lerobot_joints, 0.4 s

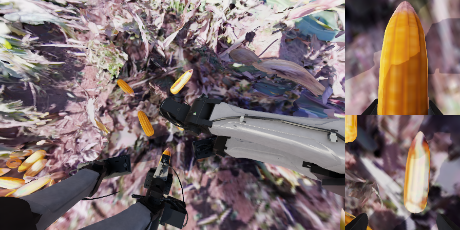R joints 53 71 37 -51 20 101, 154 -129 224, 30 -14 -94, -72 -68 -13, 78. L joints -120 96 38 -30 -18 -94, -64 18 147, 28 -18 -94, -45 -89 4, 49. Camera 48 -14 715, 24 -11 -96, -18 -98 7
{"right_j1.pos": 53.4, "right_j2.pos": 71.2, "right_j3.pos": 37.3, "right_j4.pos": -51.2, "right_j5.pos": 20.0, "right_j6.pos": 100.9, "right_grip.pos": 85, "left_j1.pos": -120.0, "left_j2.pos": 96.1, "left_j3.pos": 37.9, "left_j4.pos": -30.0, "left_j5.pos": -18.5, "left_j6.pos": -93.8, "left_grip.pos": 53}

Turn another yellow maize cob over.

{"right_j1.pos": 56.4, "right_j2.pos": 79.3, "right_j3.pos": 39.1, "right_j4.pos": -55.2, "right_j5.pos": 26.7, "right_j6.pos": 107.8, "right_grip.pos": 85, "left_j1.pos": -121.2, "left_j2.pos": 100.9, "left_j3.pos": 38.3, "left_j4.pos": -29.7, "left_j5.pos": -21.5, "left_j6.pos": -96.1, "left_grip.pos": 37}
